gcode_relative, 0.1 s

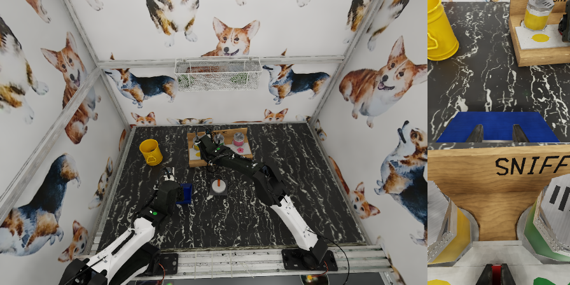R 516 74 59, 74 7 -67, 9 -100 0, 8. L 290 230 113, 85 -1 -52, 0 -100 1, 28. Camera -119 58 878, 64 -1 -77, -3 -100 -1

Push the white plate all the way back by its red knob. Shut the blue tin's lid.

T1 G91 G1 X0.1 Y-0.3 Z0.4 A0.0 B0.0 C0.0 S0.0
T2 G91 G1 X0.4 Y-0.2 Z-0.2 A0.0 B0.0 C0.0 S16.1
